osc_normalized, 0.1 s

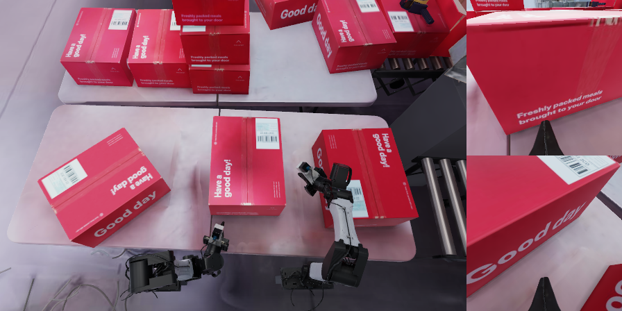R 391 -293 174, 59 52 -61, 74 -65 16, 0. L 203 34 103, 93 -32 -20, -33 -95 -1, 0. Camera -17 0 1248, 42 -1 -91, -1 -100 1

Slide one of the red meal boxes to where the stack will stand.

[-0.029, 0.015, 0.001, 0.081, -0.001, 0.047, 1.00, 0.000, 0.000, 0.000, 0.000, 0.000, 0.000, 1.00]
